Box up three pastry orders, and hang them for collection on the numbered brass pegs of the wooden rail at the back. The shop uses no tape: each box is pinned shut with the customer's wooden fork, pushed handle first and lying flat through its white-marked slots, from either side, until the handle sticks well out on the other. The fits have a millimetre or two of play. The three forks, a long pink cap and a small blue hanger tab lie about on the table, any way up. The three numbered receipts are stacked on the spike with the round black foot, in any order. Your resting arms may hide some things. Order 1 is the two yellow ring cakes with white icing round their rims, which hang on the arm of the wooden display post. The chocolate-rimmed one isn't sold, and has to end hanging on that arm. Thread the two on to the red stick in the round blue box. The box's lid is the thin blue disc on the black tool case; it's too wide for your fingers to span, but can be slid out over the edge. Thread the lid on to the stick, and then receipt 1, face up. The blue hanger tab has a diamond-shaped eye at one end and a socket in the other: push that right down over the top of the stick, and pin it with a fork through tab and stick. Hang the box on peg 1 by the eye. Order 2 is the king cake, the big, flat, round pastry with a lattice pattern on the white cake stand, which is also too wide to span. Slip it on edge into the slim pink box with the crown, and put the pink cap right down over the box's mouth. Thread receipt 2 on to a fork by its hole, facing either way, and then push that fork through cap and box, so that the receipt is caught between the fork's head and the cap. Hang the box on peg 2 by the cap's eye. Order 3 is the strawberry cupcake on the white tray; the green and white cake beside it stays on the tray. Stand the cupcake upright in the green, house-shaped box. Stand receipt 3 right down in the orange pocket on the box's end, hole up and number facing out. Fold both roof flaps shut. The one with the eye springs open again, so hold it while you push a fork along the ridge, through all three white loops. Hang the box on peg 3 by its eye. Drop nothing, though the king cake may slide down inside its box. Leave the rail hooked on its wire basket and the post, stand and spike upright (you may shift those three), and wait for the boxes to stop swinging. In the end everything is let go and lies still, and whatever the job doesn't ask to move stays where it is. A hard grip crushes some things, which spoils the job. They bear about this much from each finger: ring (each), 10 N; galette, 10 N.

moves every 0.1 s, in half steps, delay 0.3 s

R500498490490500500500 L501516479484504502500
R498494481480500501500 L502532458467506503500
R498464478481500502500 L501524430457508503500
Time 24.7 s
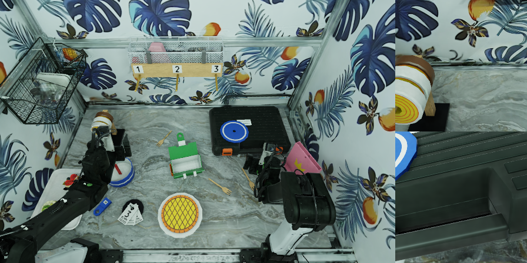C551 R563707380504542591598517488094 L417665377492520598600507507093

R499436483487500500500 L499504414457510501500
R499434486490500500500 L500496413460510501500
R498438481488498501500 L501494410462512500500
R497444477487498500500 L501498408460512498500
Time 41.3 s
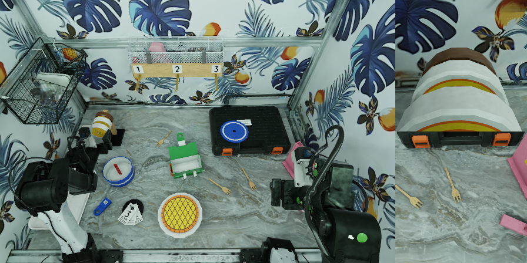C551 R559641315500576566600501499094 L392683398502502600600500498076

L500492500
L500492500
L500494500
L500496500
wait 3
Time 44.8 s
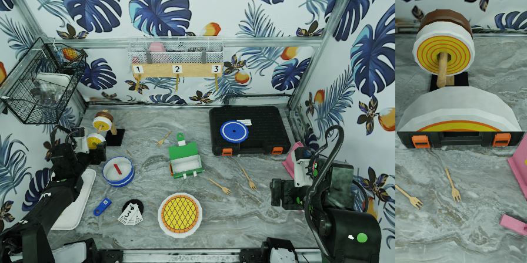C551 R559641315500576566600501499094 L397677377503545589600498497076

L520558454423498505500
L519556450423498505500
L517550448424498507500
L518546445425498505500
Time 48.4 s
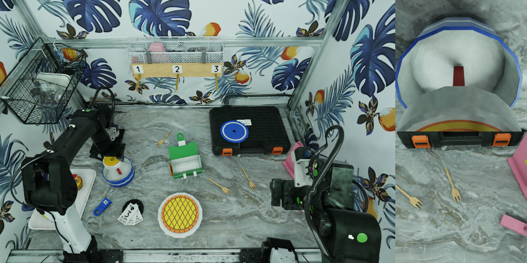C551 R559641315500576566600501499094 L411692367500600498600499496076

L500510503
L500514503
L500510503
L500506503504500499500
L501500504
L501496507
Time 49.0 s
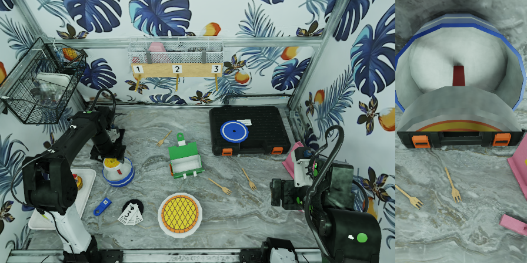C551 R559641315500576566600501499094 L410695366500600496600500496076

L501494507
L499492506
L501492504
L501492504
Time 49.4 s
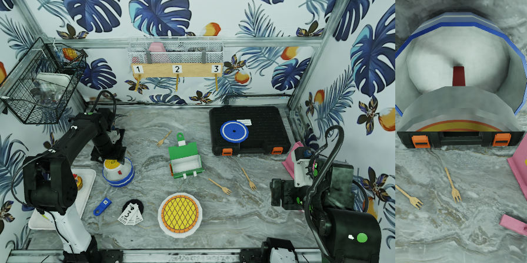C551 R559641315500576566600501499094 L410696366500600496600500496076

L501492504
L501492504
L500492503
L501492502
L500494500
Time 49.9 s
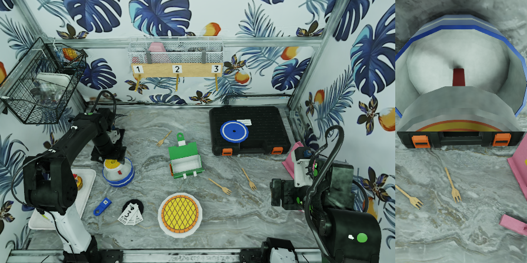C551 R559641315500576566600501499094 L411696366500600497600499496076

hold
hold
hold
hold
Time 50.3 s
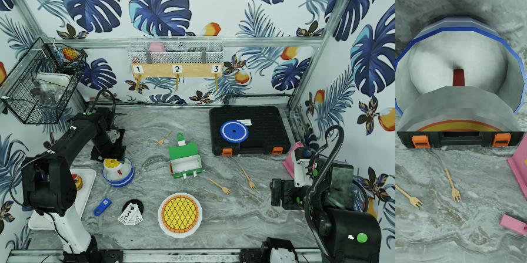C551 R559641315500576566600501499094 L411694366501600499600499496076

L500504503
L501506504
L501512504
L501516504
L500522503
L500522503
L500520500
L500518500
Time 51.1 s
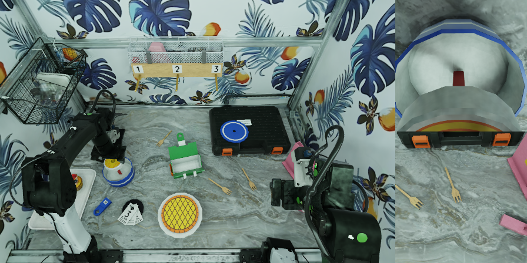C551 R559641315500576566600501499094 L411696367501600499600499496076

L500514500
L501510502
L500506503
L501506502
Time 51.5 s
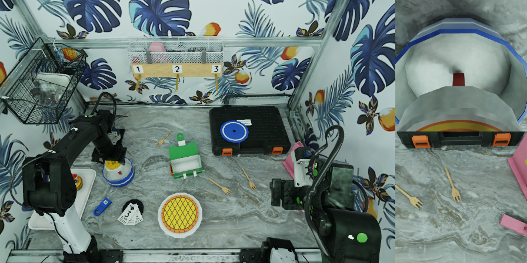C551 R559641315500576566600501499094 L411698366501600498600499496076

L500504500
L500504500
L500504500
L500504500
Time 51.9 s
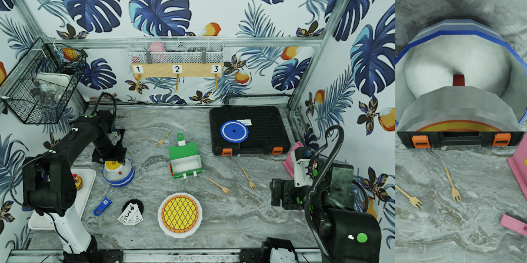C551 R559641315500576566600501499094 L411698366501600499600499496076

L500504500
L500504500
hold
L500504500
hold
L499512506
L500522510500500500500
L500532510
L501540507502500499500
L501542504
L501542504
L501540507
L500542510
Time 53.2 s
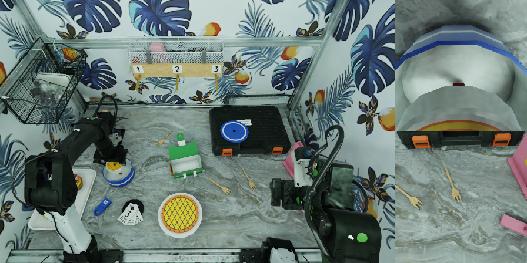C551 R559641315500576566600501499094 L411703367501600499600499496076

L500542510
L501540507
L501532507
L501528504
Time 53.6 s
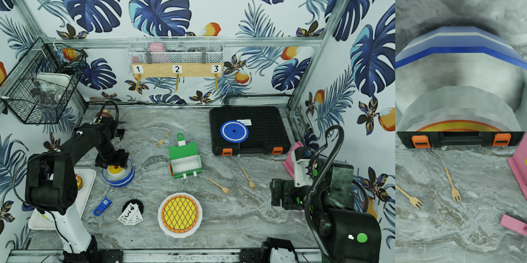C551 R559641315500576566600501499094 L410708366501600499600499496076

L500526503
L500526500498500501500
L500524500
L500520497496500501500
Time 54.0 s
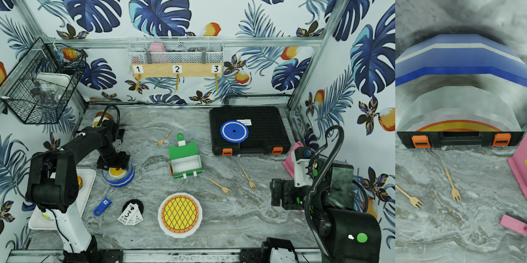C551 R559641315500576566600501499094 L411712367501600500600499496076

L498518494
L499516493494500499506
L501512494494500499506
L500510497
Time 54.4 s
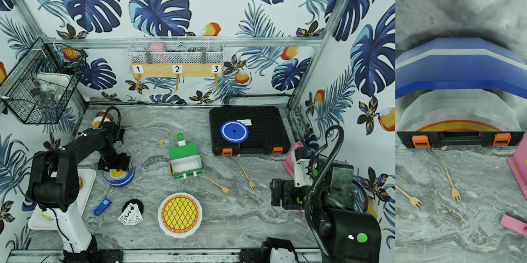C551 R559641315500576566600501499094 L410714367501600500600499496076

L500510500
L500508500
L500506500
L500504500
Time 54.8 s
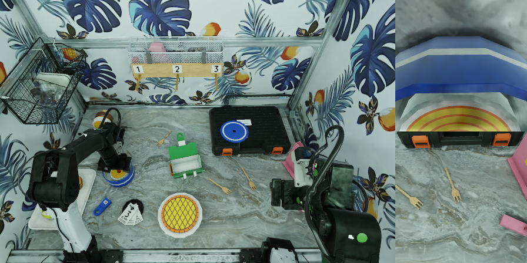C551 R559641315500576566600501499094 L410715366501600499600499496081

hold
hold
hold
hold
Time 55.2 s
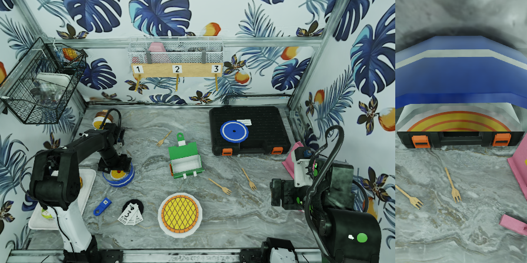C551 R559641315500576566600501499094 L410716366501600498600499496081

L500474503503500500500
L501450502
L500434500
L500426497
L499420486
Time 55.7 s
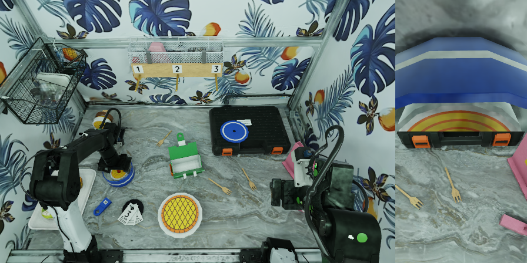C551 R559641315500576566600501499094 L410715366501600497600499496081

L498412478500500500500
L496402485506500501500
L493394495512500499500
L490404510527502499500
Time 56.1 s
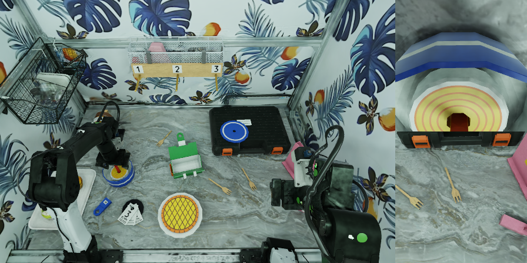C551 R559641315500576566600501499094 L411706367500600497600499496081

L489418521540502499500
L484434528550502499500
L480446533556500497500
L477456536560500498510
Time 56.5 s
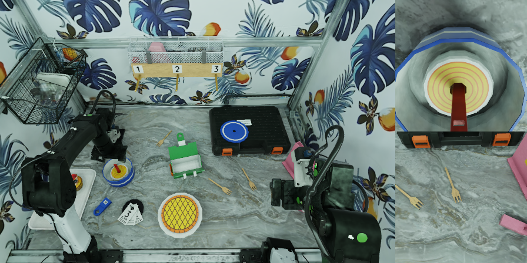C551 R559641315500576566600501499094 L410693368501600506600499495081

L477456539564502498510
L478454540567502498505
L479448545570502498500
L480444546573502499500
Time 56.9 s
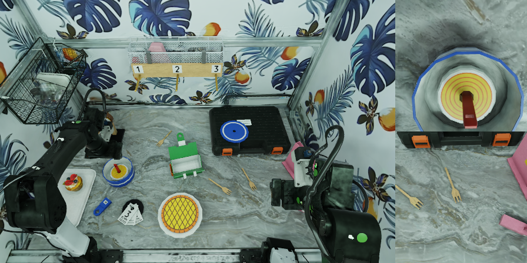C551 R559641315500576566600501499094 L407689370501596528600500496090

L482442548573504499500
L480438546576504499500
L479434547576504499500
L479428545578504499500
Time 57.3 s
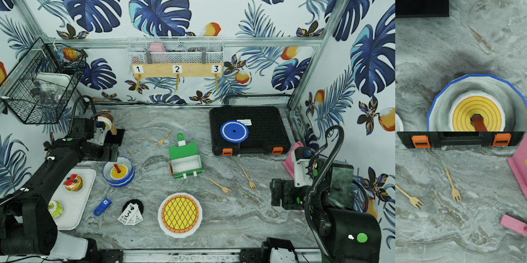C551 R559641315500576566600501499094 L404686372502585552600500496090

L482422545580504501500
L482416542581504500500
L483410539582504501500
L480404536585504501500
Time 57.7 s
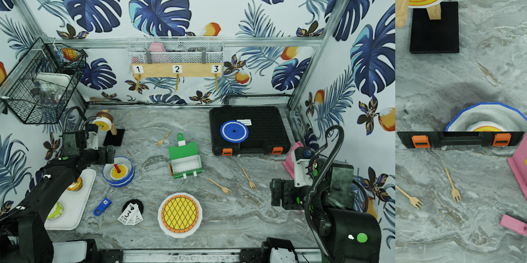C551 R559641315500576566600501499094 L400684374503568573600499497090

L481398530587504503500
L481392525587502503500
L482386519587502503500
L482398516584502503500
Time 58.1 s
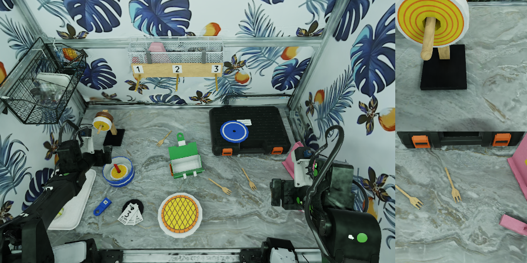C551 R559641315500576566600501499094 L397682378503545589600500497090

L482408509581502502500
L486434511562502502500
L490446510547500501500
L493454508535500503500
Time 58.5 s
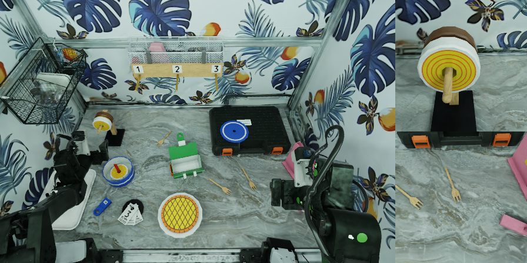C551 R559641315500576566600501499094 L394677381502518598600500497090

L494464502527500502500
L495472504521500501500
L497476505517500502500
L498476507516500500500
